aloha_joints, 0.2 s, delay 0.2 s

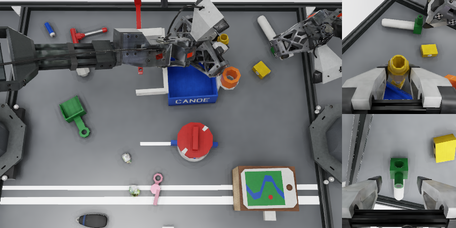R joints -59 -8 51 -10 31 -164, 262 -322 61, 29 12 -95, -40 92 0, 54. L joints 17 33 -6 48 17 -57, 232 -134 128, 44 -67 -60, -84 -55 0, 28. Camera -158 -16 821, 29 1 -96, 0 -100 -1
[0.298, 0.568, -0.109, 0.839, 0.302, -0.994, 0.43, -1.029, -0.135, 0.882, -0.173, 0.534, -2.856, 0.84]

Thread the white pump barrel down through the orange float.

[0.297, 0.569, -0.104, 0.852, 0.302, -1.007, 0.00, -1.035, -0.082, 0.887, -0.205, 0.472, -2.817, 0.86]
